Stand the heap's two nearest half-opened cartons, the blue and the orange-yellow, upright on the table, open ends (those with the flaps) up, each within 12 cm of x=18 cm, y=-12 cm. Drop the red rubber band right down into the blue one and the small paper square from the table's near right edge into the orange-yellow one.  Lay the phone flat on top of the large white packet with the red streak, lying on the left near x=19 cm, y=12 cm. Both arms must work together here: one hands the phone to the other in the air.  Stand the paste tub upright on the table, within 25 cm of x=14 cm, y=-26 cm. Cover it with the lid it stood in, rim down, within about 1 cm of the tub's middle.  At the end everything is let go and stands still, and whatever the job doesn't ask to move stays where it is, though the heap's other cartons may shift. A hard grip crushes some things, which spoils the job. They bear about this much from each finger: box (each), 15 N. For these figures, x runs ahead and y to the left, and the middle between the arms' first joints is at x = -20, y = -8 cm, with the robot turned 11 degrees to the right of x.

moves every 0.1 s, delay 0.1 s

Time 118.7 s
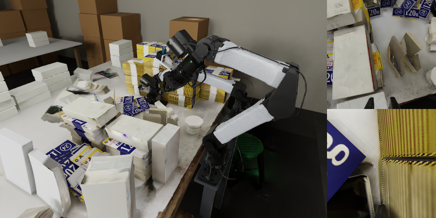C531 R480677583494578562542445572000 L500586426453576545569500573019

R502505497
R502505497
R502504497
R502504497
R502504497
R502504497
R502504497
R502504497
R502504498
R502504498
R502504498
R502504498
R501504496494498501500
R499505494489496503500
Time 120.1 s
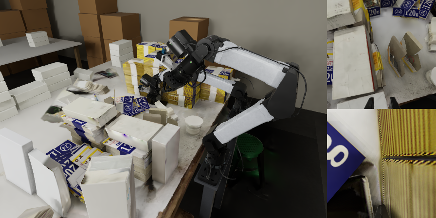C531 R480677582494579561543446573000 L500586426453576545569500573019

R498504491487495504500
R497502489485494504500
R496501488485494505500
R495501486484493505500
R495500484483493505500
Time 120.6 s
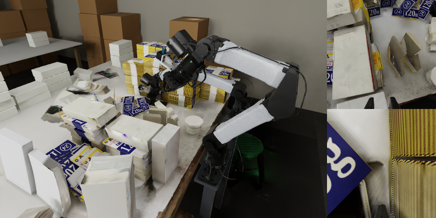C531 R478678580489584553542456579000 L500586426453576545569500573019

R495500483483493504500
R496500485486494503500
R498500488490495502500
R499500492493496501500
R500500492494496500500
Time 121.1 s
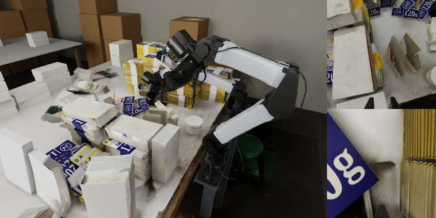C531 R477678578484588544542466584000 L500586426453576545569500573019

R500500492495496500500
R500500493495497500500
R500500493495497500500
R500500494496497500500
R500500494497497500500
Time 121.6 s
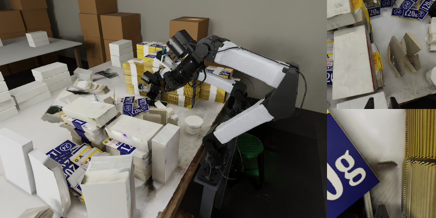C531 R477678577483589542541468585000 L500586426453576545569500573019

R501500495497498500500
R501500495498498499500
R501500496
R501500496
R501500496
R501500497
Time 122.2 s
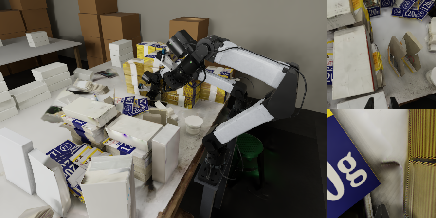C531 R477678577482590540540470586000 L500586426453576545569500573019

R501500497
R502500497
R501500498
R501500498
hold
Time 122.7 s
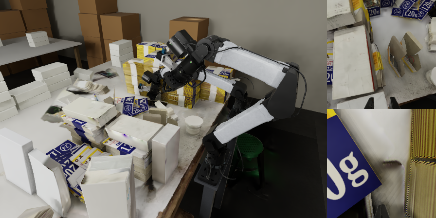C531 R477678577482590539539470587000 L500586426453576545569500573019

hold
hold
R502500500
R502500500
R502500500
R502500501
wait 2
R502497502
R503493504
R503490505
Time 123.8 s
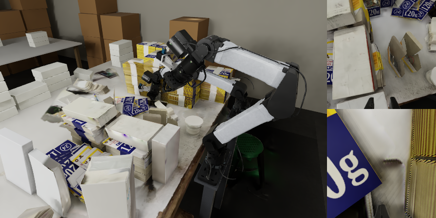C531 R478678576483591538539470587000 L500586426453576545569500573019

R502487506
R501479505
R499472504502500503500
R496464503503500504500
R490456504505500506500
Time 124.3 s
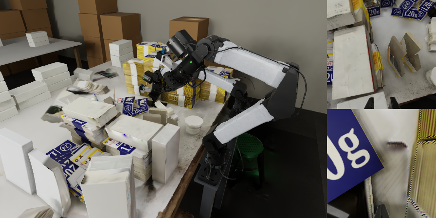C531 R483678573490594533536472589000 L500586426453576545569500573019

R485450502502501509500
R480444501500501512500
R477443499496502515500
R476447498494502516500
R476453499494502515500
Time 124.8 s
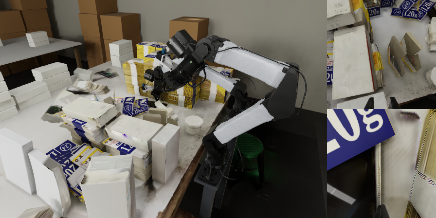C531 R487673566494598521536483592000 L500586426453576545569500573019

R474459504499502515500
R473459509500502515500
R473459512502503515500
R472457513502503516500
R471458514502503516500
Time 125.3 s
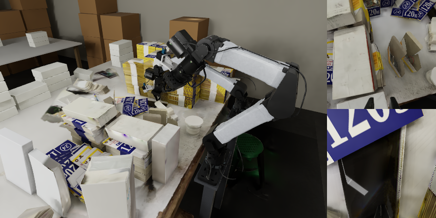C531 R488672560494600508537495593000 L500586426453576545569500573019

R471457514502502516500
R470457515503502516500
R471461517505502516500
R472463519507502515500
R471464521508502515500
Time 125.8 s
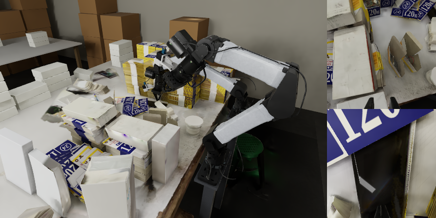C531 R488670557493600500538503593000 L500586426453576545569500573019

R471464522509502515500
R471464523510502515500
R471464523510502515500
R473466522509502514500
R476473519508501512500
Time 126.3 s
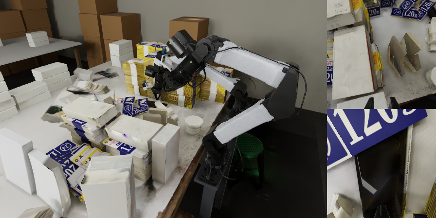C531 R486664559488599502539503592000 L500586426453576545569500573019

R482485514506500508500
R490497507504500504500
R496504502
R500506500
R502507498
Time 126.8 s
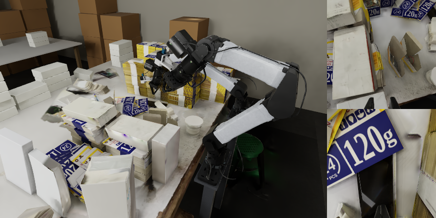C531 R481659563479597508539501592000 L500586426453576545569500573019

R503507497
R503507497
R504506498
R504506499
R504506499
R503505498
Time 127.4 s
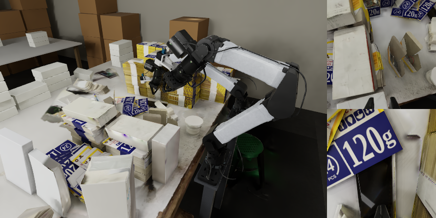C531 R481660563479598508539501592000 L500586426453576545569500573019

R502504498
R502503499
R501502499
R501502499
R500502499
R501502500
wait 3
R500501500500500500540
R499501500500500500540
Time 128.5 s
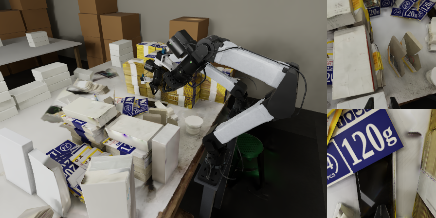C531 R482660563480598508539501592014 L500586426453576545569500573019

R499501500500500500540
R500501500500500500540
R499501500500500500540
R499501501500500500525
R499501500500500500509
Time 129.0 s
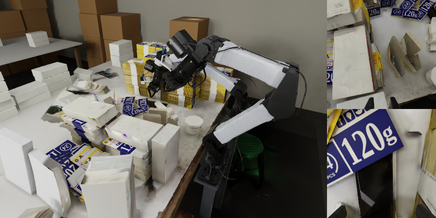C531 R482660562480598507539501592087 L500586426453576545569500573019

hold
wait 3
R499507500500501501500
R499516498500502501500
R499524496500503501500
R499529494500504500500
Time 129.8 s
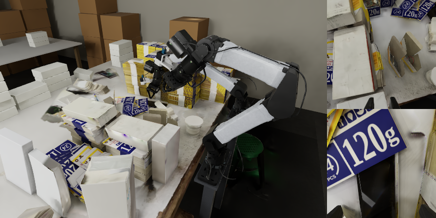C531 R482663562481598507540501592089 L500586426453576545569500573019

R499527496500503500500
R498526496500503501500
R499525495
R500524494
R499520495
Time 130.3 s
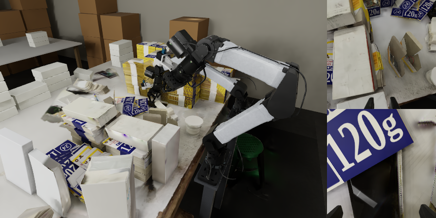C531 R482672562481598508543501590089 L500586426453576544569500573019

R498517495
R498515496
R498514495
R499512495
R500509494
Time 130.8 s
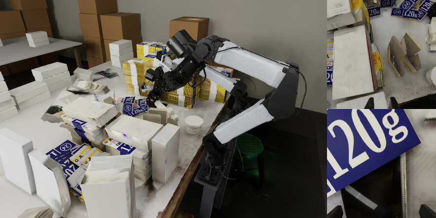C531 R482676562480598509544501590089 L500586426453576544569500573019

R500507494
R500507494
R500507494
R501507494
R501506495
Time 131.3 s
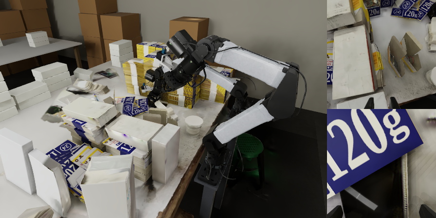C531 R482677562480598509544501590089 L500586426453576544569500573019

R501504496
R500501497
R501501498
hold
hold
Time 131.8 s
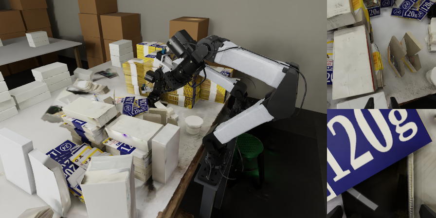C531 R482678561480598508544501590089 L500586426453576544569500573019

hold
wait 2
R500499499500500500492
R500499499500500500492
R500499500500500500484
R500499500500500500484
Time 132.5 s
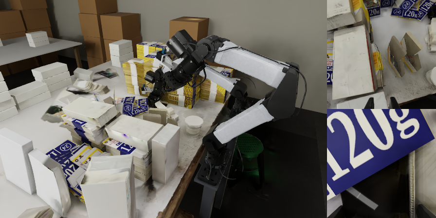C531 R482678561480598508544501590077 L500586426453576544569500573019

R500498500500500500484
R500498500500500500492
R500499500500500500492
R501492502500500499492
R503486504
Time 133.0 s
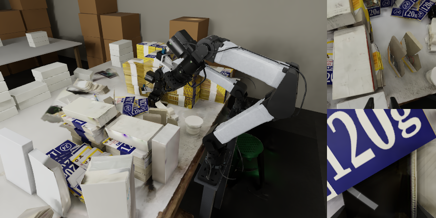C531 R482678561480598508544501590077 L500586426453576544569500573019

R505477503499500497490
R507468502499500496490
R508460502498500494490
R506455503499500495490
R504449497500500497490
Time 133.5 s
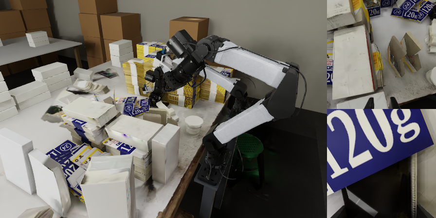C531 R486673559489599504544502590077 L500586426453576544569500573019

R508452488500500496490
R512453475500500496490
R510446466501500498490
R506441463502500501490
R502441463502501502490
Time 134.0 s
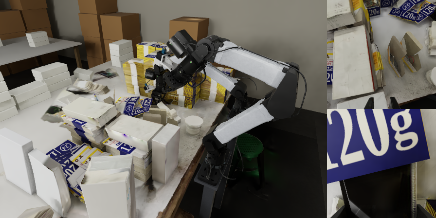C531 R493666547500600500542500591077 L500586426453576544569500573019

R497452479503501504490
R496465494503502504490
R496475504503503504490
R497479508503503504490
R497478508503502504490
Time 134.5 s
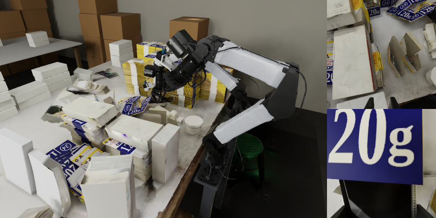C531 R493659540500600500542500591077 L500586426453576544569500573019

R496478508503502504490
R495478508503502504490
R495481507502501504490
R496488505502501503490
R497495503
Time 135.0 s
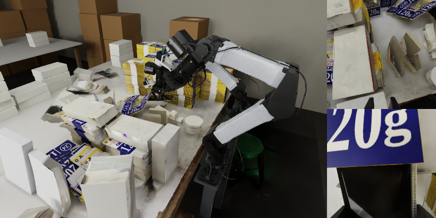C531 R493654541497600502543499590077 L500586426453576544569500573019

R497499501
R497500500
R497500500
R497500500
R498500500
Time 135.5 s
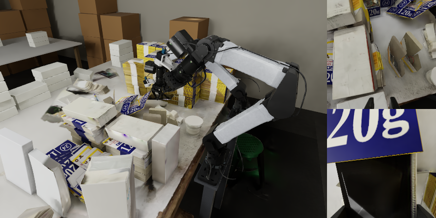C531 R492653542497600503543499590077 L500586426453576544569500573019

hold
hold
hold
R512497491495501490490 L500500500500500500540
R524493482492501480490 L500500500500500500540
R529485463490513481490 L500500500500500500540
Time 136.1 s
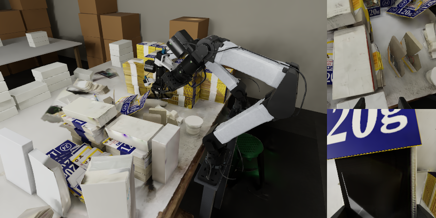C531 R492648542498600502544499590077 L500586426453576544569500573059

R539489443489524482490 L500500500500500500536
R543488425489534485490 L502508512499511500526
R534473422492539492490 L503515523497521499508
R521460427494544499490 L506522533497531498500
R516458432495547502490 L509525539497536498500
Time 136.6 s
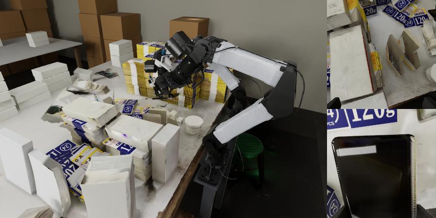C531 R502639519510599493572498570077 L499589429460579547576500565094

R517465433493548500490 L513523541500539500500
R519472432492548497490 L517520541502541501500
R519474431490548494490 L519516539506541502500
R519473430489548493490 L520516539507542502500
R521471431488549490490 L523518537509542501500
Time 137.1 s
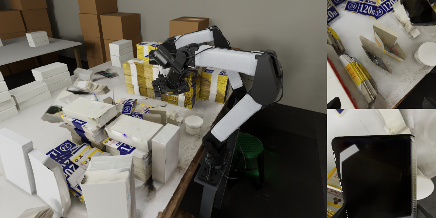C531 R505622494498599485597505523077 L503600442486581557597498526094

R524471431487549488490 L525517536511542501500
R522483452490536488490 L521510526510531501500
R517495474493523489490 L516502517508520501500
R512505491496513491490 L511496510507511501500
R509508498497508493490 L510496507505508500500
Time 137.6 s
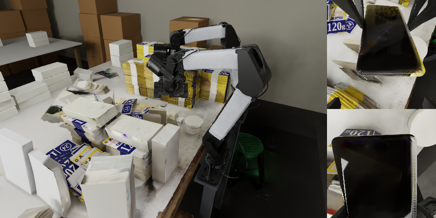C531 R509612477496597476599501485077 L506605450504578563600499495094

R508509499498504494490 L509497505504506499500
R508509499498502494490 L509498504503505498500
R508508499498501495490 L508499503502504498500
R506507499499500496490 L506500502501502498500
R505506499499500497490 L504501501
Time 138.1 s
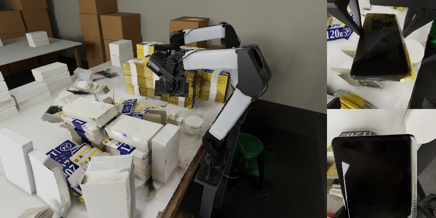C531 R511613477498597475598497481077 L508604451507575565599499490094

R502504499 L502501499
R501503499
hold
hold
hold
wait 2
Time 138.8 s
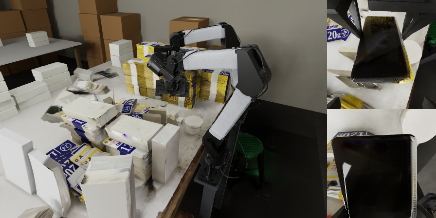C531 R511614477499597474598496481077 L509604451508575565599498489094

hold
hold
hold
R499503495498499498490
R499505489496499496490
R498501485496499496490
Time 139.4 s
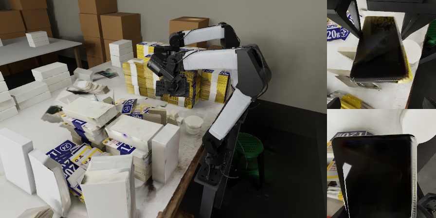C531 R512616476501596473598493481077 L509604451509575565599498489094

R497494483497500498490
R496486481
R496483479
R497484480
R497485482
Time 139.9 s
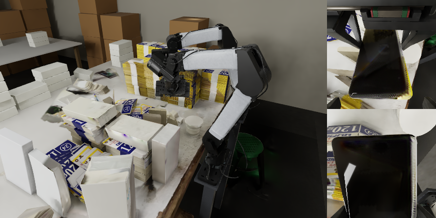C531 R511615471504596471598491482077 L509604451509575565599498489094

R498488487
R498491492
R498493495
R498494496
R497494496
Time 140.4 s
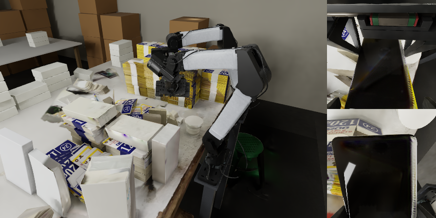C531 R511613469505596471598490481077 L509604451509575565599498489094

R497493496
R498494496
R499497497
R500499498
hold
